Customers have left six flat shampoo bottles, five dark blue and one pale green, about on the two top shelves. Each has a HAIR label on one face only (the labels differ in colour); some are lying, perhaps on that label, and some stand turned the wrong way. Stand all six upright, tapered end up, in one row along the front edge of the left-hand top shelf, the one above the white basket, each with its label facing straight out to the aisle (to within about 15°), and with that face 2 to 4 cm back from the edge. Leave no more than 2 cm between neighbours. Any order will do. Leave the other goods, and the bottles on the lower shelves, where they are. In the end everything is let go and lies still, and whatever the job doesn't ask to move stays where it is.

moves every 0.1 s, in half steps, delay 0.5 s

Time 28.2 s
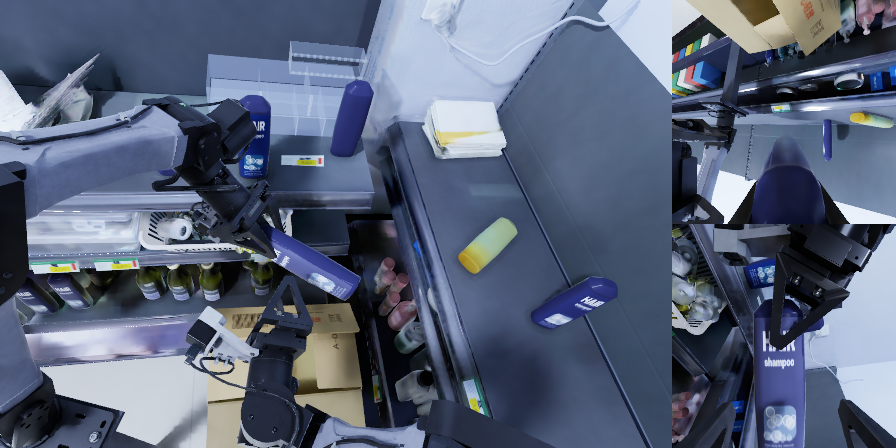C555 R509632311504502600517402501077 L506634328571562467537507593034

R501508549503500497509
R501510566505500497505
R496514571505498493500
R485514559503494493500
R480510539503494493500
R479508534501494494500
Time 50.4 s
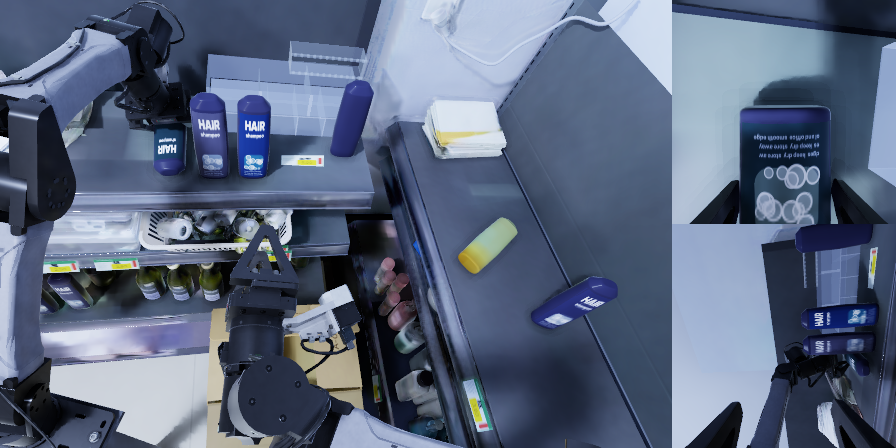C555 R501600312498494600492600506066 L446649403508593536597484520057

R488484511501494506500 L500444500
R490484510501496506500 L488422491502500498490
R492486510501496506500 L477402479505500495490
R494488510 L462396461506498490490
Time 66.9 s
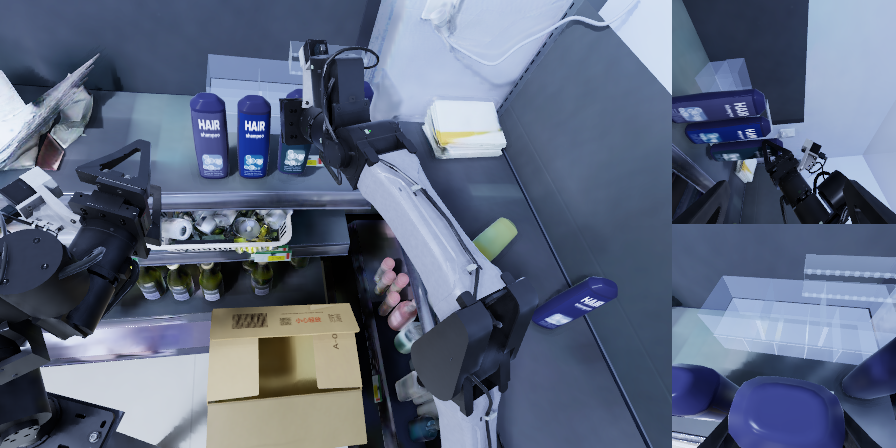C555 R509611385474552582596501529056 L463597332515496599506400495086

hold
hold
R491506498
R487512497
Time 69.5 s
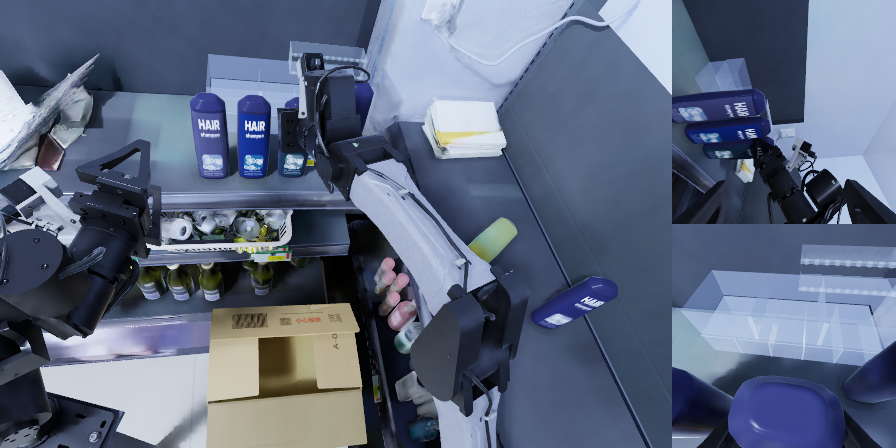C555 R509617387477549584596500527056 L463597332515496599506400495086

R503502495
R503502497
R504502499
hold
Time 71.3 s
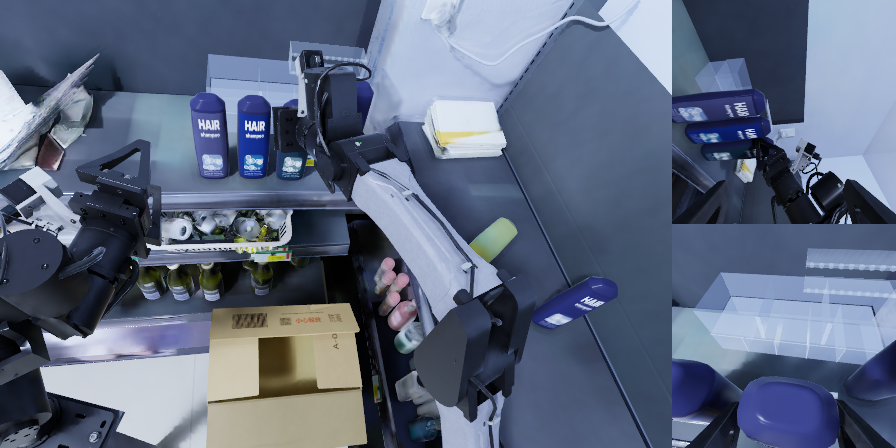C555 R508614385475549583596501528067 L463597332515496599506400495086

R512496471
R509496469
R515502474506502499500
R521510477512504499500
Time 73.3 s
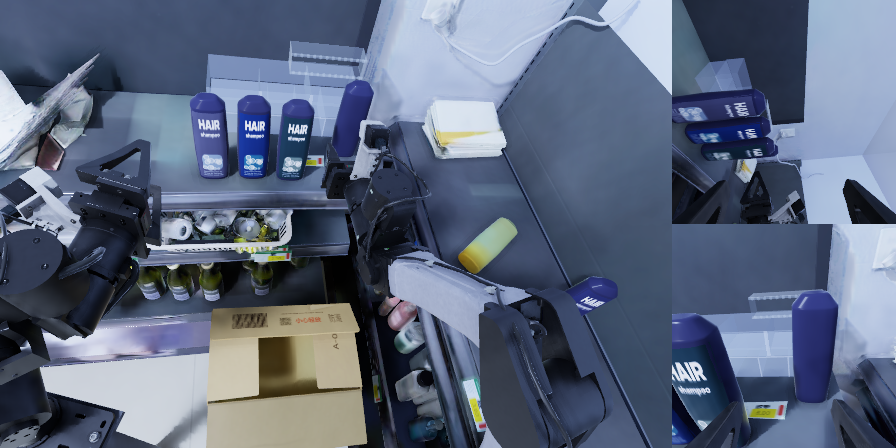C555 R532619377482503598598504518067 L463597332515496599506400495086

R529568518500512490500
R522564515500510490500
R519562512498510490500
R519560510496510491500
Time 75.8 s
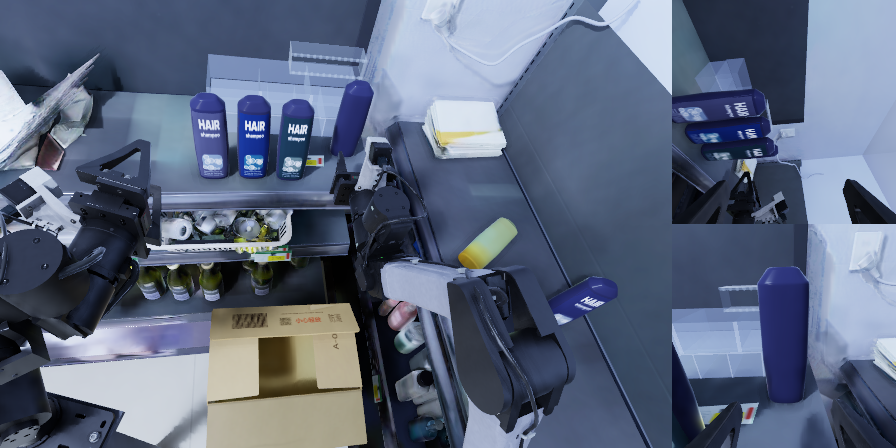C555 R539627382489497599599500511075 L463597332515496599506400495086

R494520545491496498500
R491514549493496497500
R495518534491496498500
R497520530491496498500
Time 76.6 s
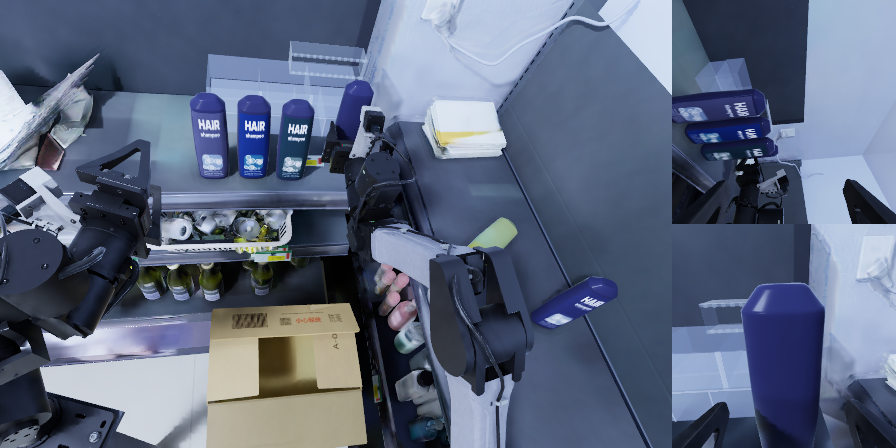C555 R537625399491494599600500509086 L463597332515496599506400495086

R495516524493496497500
R497516523494496499500
R498516519494496499500
R499518513493496497500
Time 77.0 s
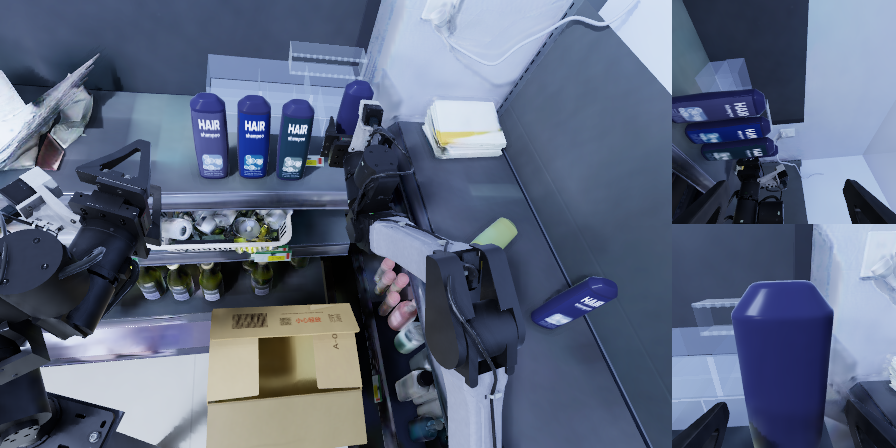C555 R536625403491495599600500509086 L463597332515496599506400495086

R500516508493496497500
R499514506494496499500
R499514506494496499500
R499512506494496499500
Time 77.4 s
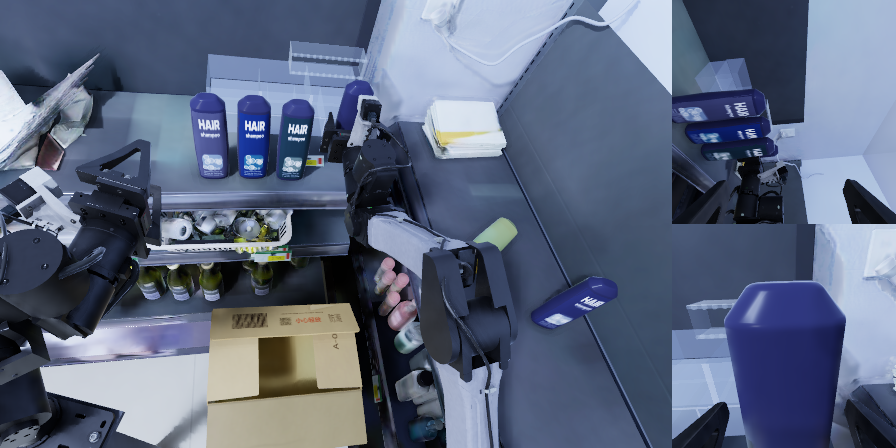C555 R536625405491495599600500509086 L463597332515496599506400495086

R499510506496496499500
R499510504
R498506500
R496504499
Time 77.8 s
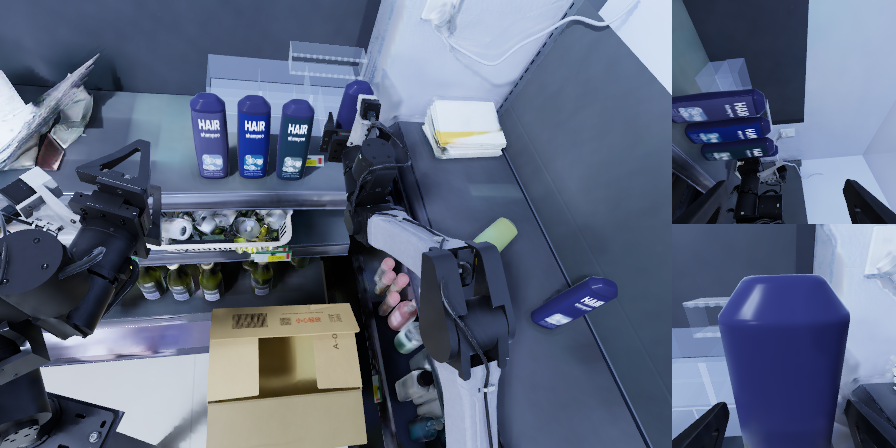C555 R536626406491496600600500509086 L463597332515496599506400495086

R498498498
hold
hold
R500498500500500500460 L506498507503510514500
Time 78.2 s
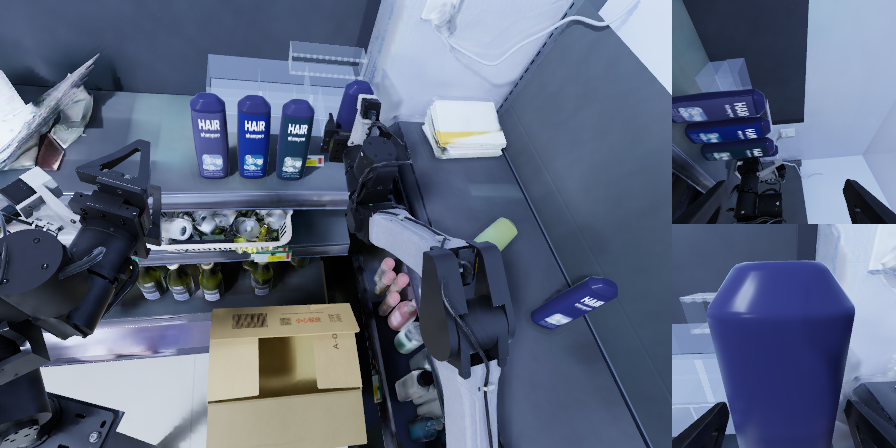C555 R536627407490498599599499510086 L463597332515496599506400495086

R500498500500500500460 L512496516506520525500
R500498500500500500460 L519496520509532537500
R500498500500500500460 L531494518510542545500
R500498500500500500460 L540494511511548549500
R500498500500500500460 L546492506512552551500
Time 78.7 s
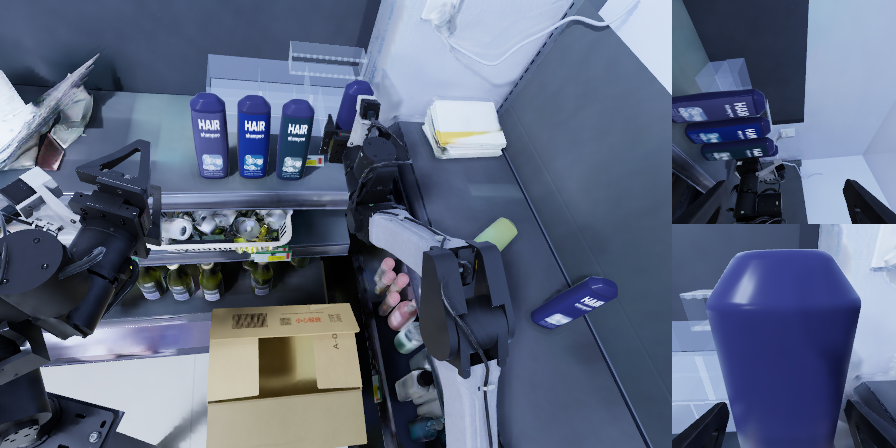C555 R536628407489498599599499511068 L463597332515496599507400495086

R502472500 L547486499514554550500
R502448500 L545480498515556548500
R500432484500494500490 L542476494517556547500
R501416467500488502490 L542482494517556547500
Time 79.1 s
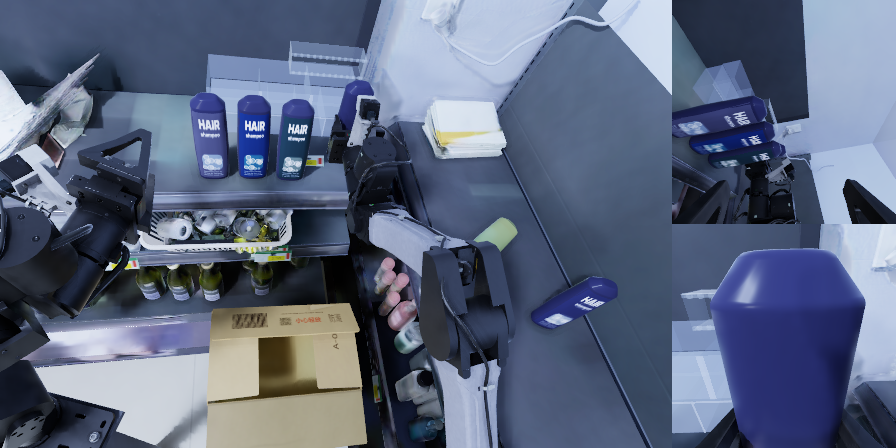C555 R536628407489499599599499511057 L461598338524497597522403491086

R500414438500478502490 L541486491517558547500
R500412418501470504490 L536486488517558547500
R495412407506464507490 L534484486521558545500
R490412404510460510490 L531484485520560543500
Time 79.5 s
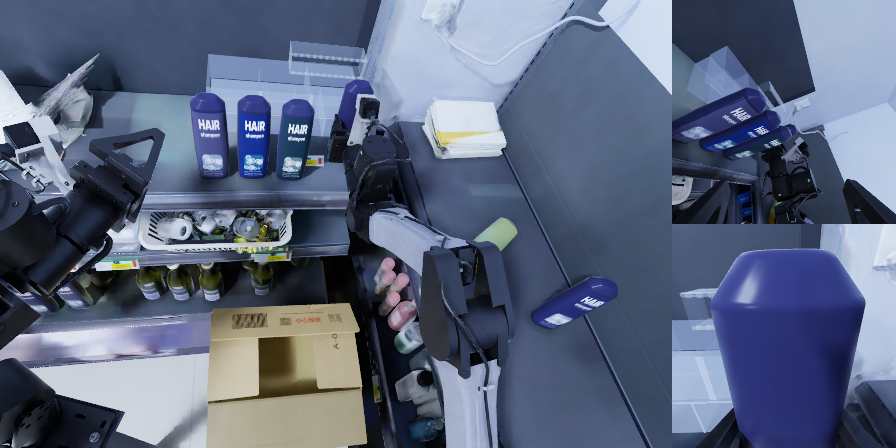C555 R535628407489500599599499511057 L462598340542500591539410482086

R482410404513454511490 L527488484522560542500
R476410403515450513490 L523490484522560540500
R464408406518446514490 L523492482525560537500
R456408406518444516490 L518494481525560535500
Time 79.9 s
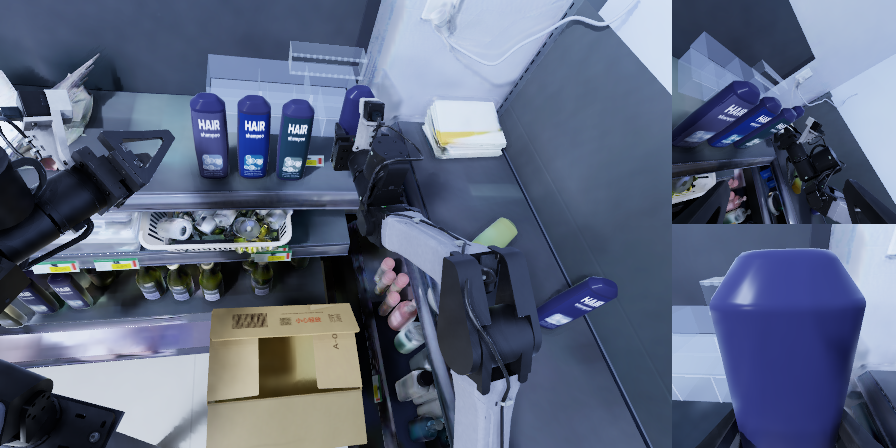C555 R536628398478510597597499522057 L463598342559507580552420469086

R444408408519442518490 L516496482528562533500
R434408410521440518490 L513498485528562531500
R426410412521442520490 L512504483529562528500
R423414413521442520490 L510506481530560524500
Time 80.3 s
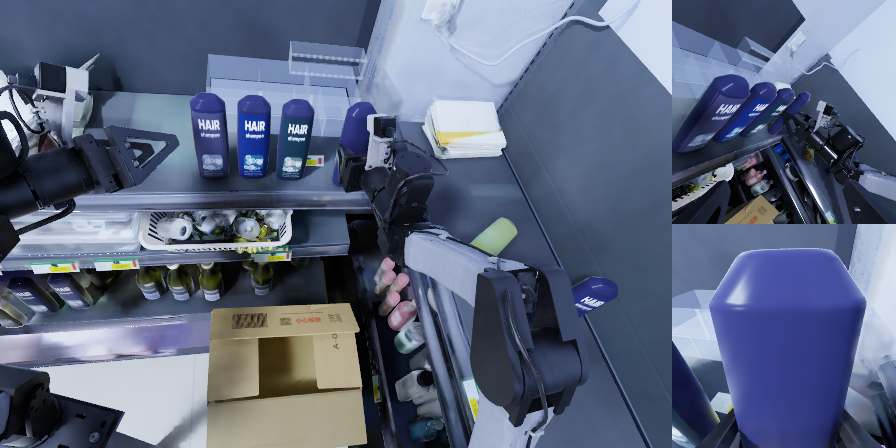C555 R535628385459514590591504541057 L464599344574516566557433453086

R417416414521444520490 L510510481531560520500
R415418417521446520490 L510512481532560515500
R408414421523446521490 L510514481533558511500
R405416425525446521490 L512514479532558507500
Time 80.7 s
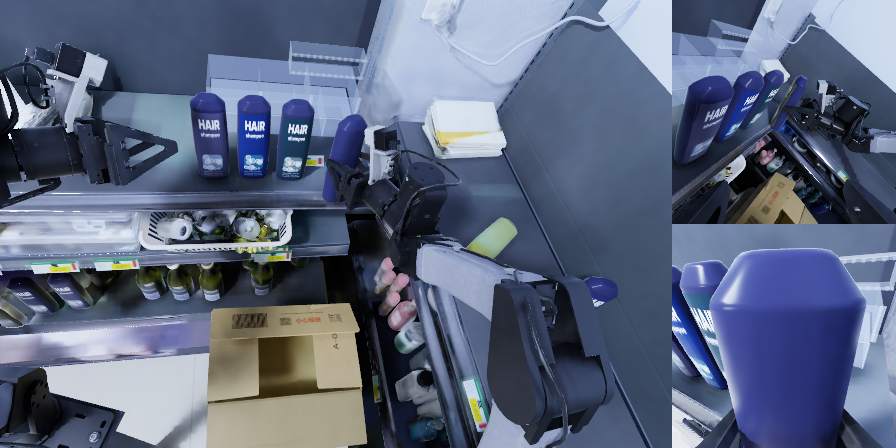C555 R528627375437513576578511562057 L464599345584524548553447433086

R407426433525446521490 L511514477533556503500
R408436441525448519490 L511510477533554501500
R410438447525448519490 L510504471521540495500
R410434449525448521490 L509492467510526491500
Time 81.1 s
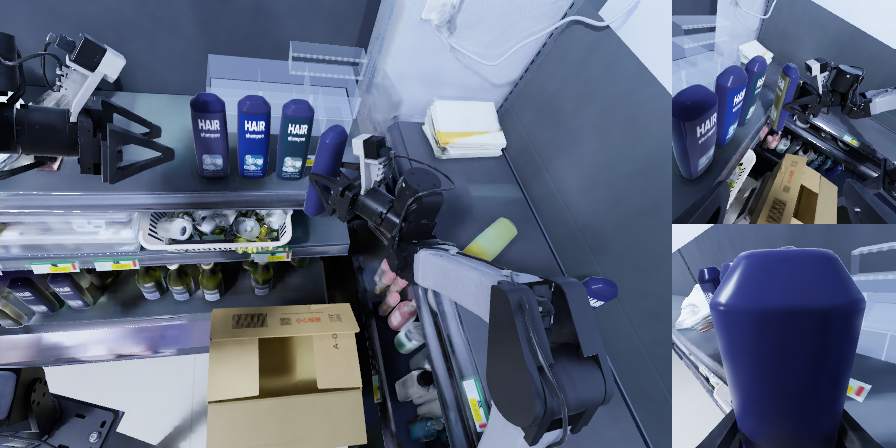C555 R518627366421511560561519577057 L464602347591529530539464415086

R410428447527448520490 L507484468503514487500
R412430446525450521490 L507478478499508486500
R420436445525454519490 L507478486495504487500
R431440448522458517490 L506480490493502487500
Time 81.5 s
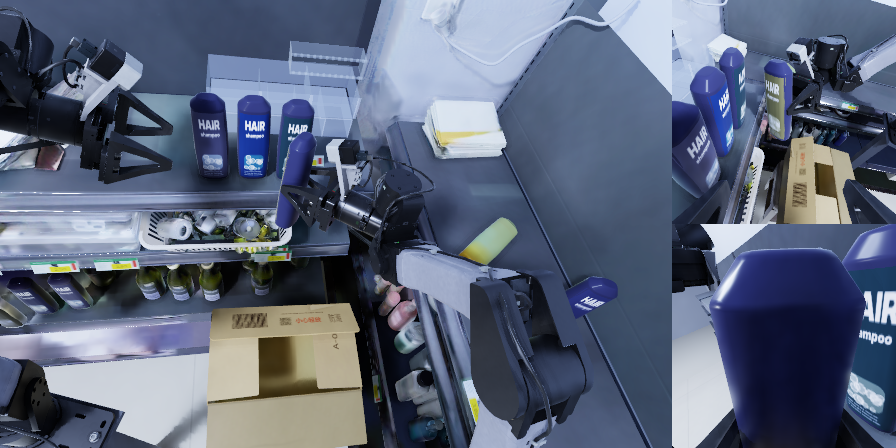C555 R505628358408506539540524589057 L464606349594533512518482403086

R445444455522464515490 L505482493491502490500
R466442467522476514490 L503488495492500492500
R473444471520480514490 L502496498493500495500
R475446473519484512490 L502502498493500497500
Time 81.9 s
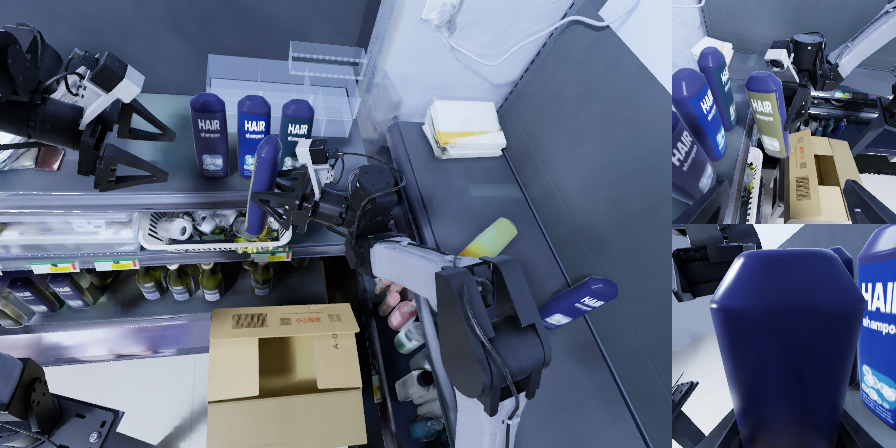C555 R492628353402499518517525595057 L465607346594532508513487402086

R472448476519484512490 L500504500
R472452476519486512490 L500504500
R472452478519486512490
R477454479517488511490
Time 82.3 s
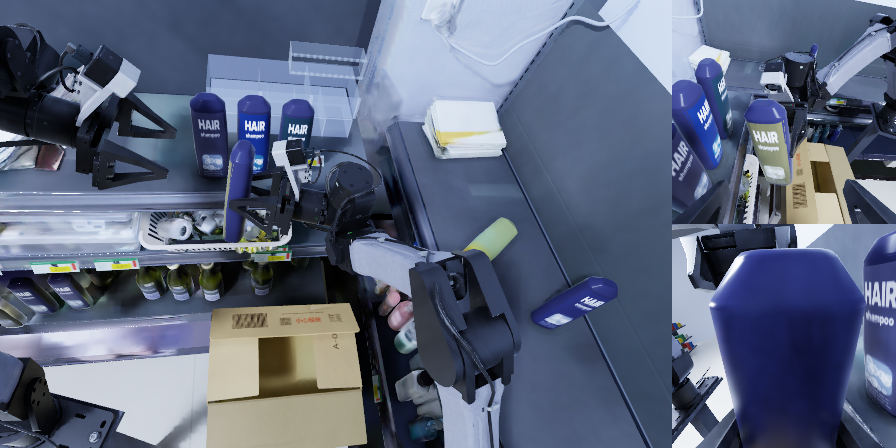C555 R485627349400495504502525597057 L465604345596528507511484402086

R477454481517488511490
R479454482517490511490
R484454485517492511490
R489456486516496509490
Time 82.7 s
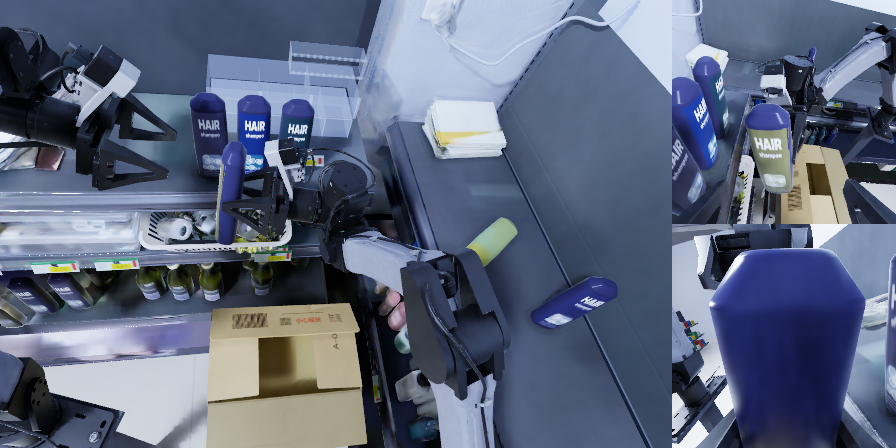C555 R482627347400493497495525597057 L466604345596527506511482402086

R491456490516498509490
R494456491516498509490
R492454492516500509490
R492456492516500509490
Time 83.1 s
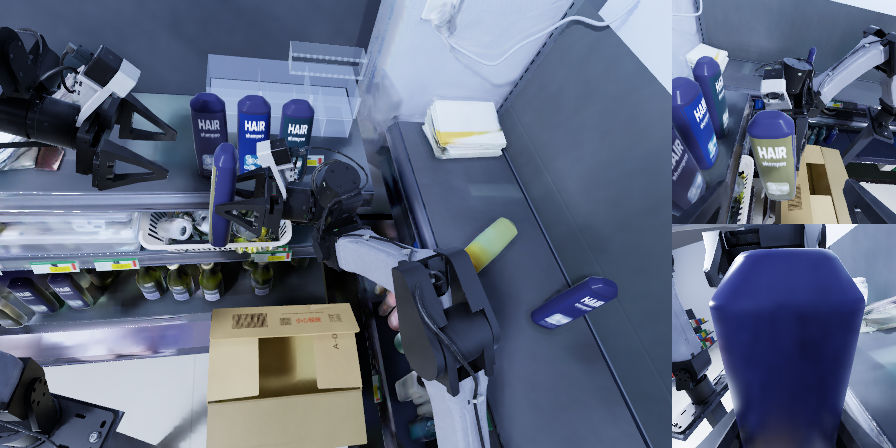C555 R479627345401492492490524596057 L466604345596527506511482402086

R494458493516500509490
R497462495512500508490
R500470498510502506490
R502478502
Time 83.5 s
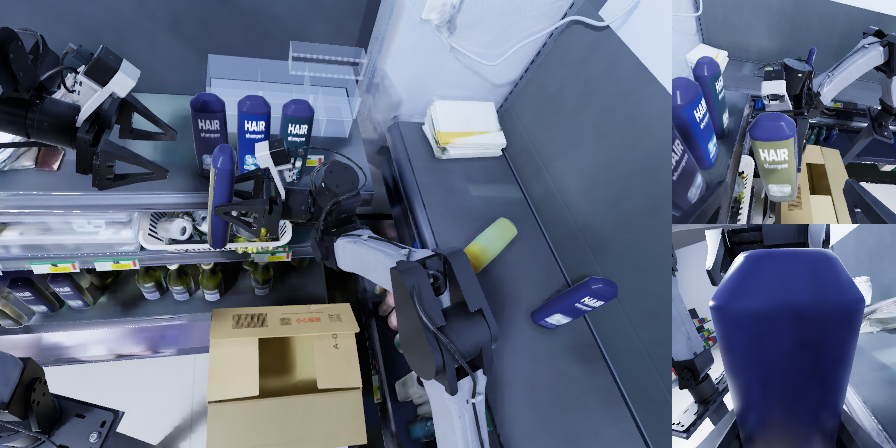C555 R479627345401492491489524596057 L466604345596527506511482402086

R502484502
R502486502
R502488502
R502488502
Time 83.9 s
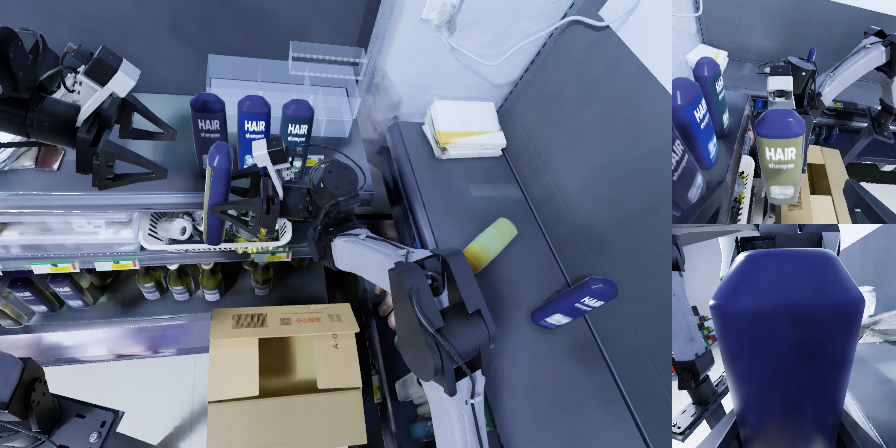C555 R478623344401490489488518598057 L466604345596527506511482402086

R502488502
R500488502
R500488502
R500490502
R500492502
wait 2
R500504502
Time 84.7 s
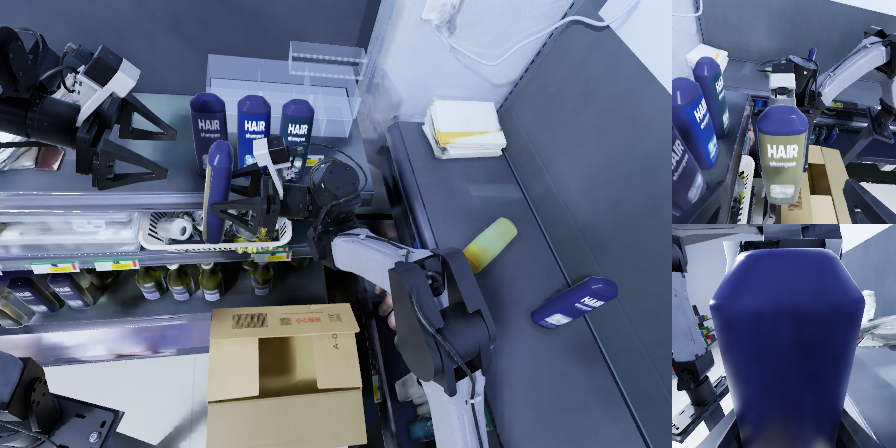C555 R478623344401490489488517598057 L466604345596527506511482402086

R500504500
R500504500
R500504500
R500504500
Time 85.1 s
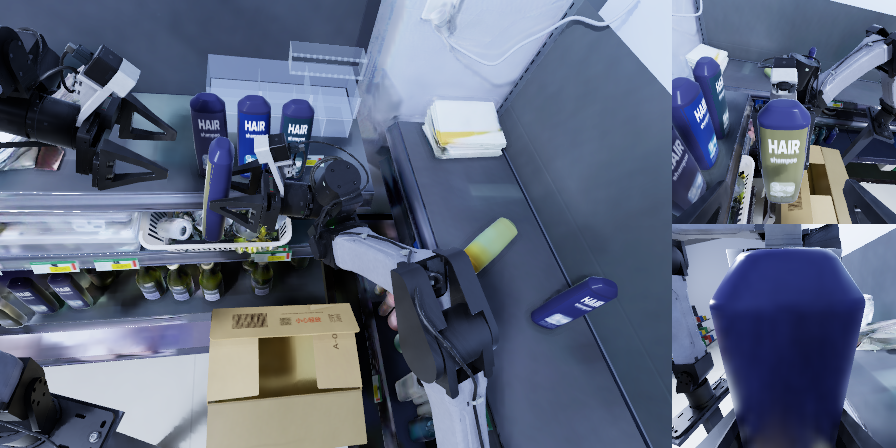C555 R478621344401489490488516598057 L466604345596527506511482402086

hold
R500504500
hold
L515504503
L528508504504500501500
L540512505
L548514501
L549514507502500500500
L546516512
L531514511
L529512510
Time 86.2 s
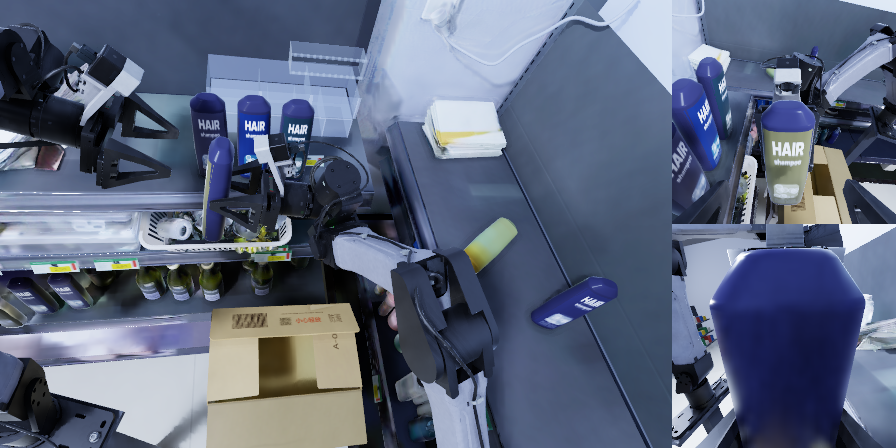C555 R478621344401489490488517598057 L468605345596528506511483402086

L528508506
L531510501
L523506501
L519506502
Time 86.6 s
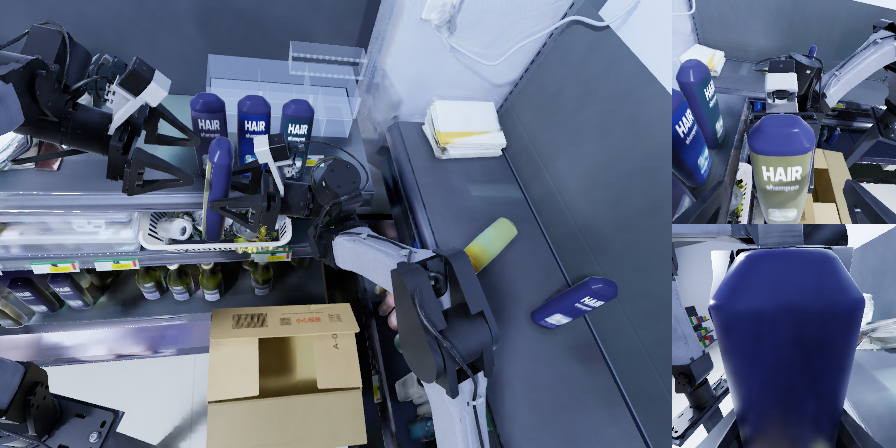C555 R478621344401489490488517598057 L475607346596528505510483402086

L517506502
L522510499
L522508499
L522508497
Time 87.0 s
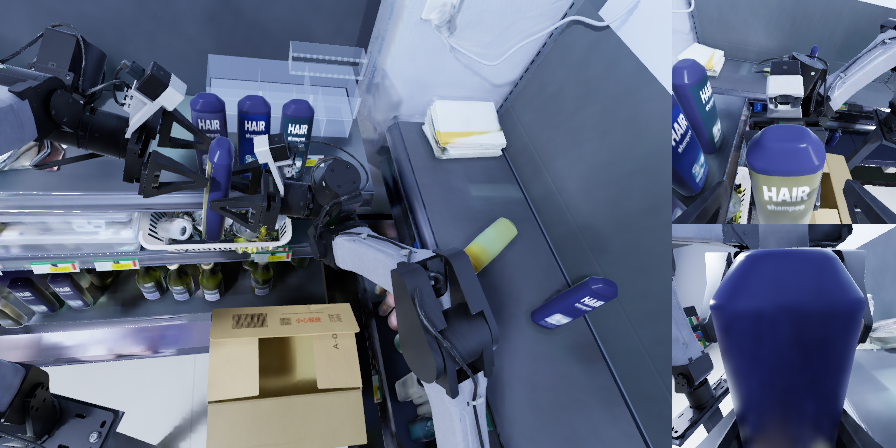C555 R478621344401489490488517598057 L479608346596528505511482402086

L516506498
L510504498
L505502497
L505504495
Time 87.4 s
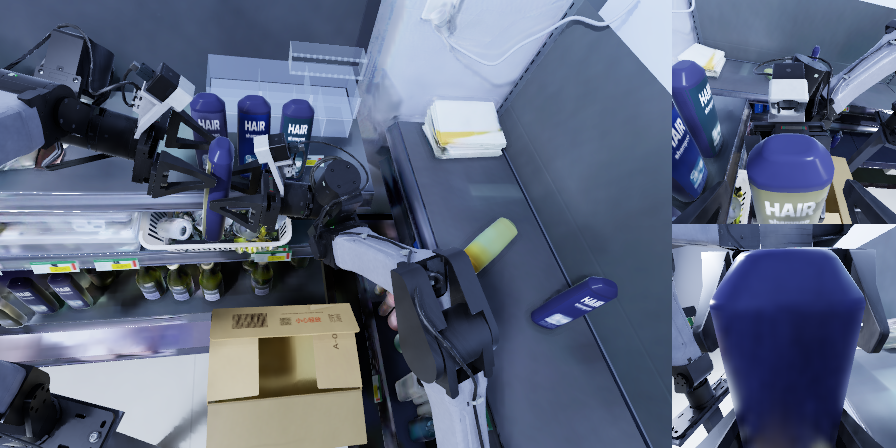C555 R478621344401489490488517598057 L481609347596528506511482402086

L505504495
L505504495
L505502497
hold
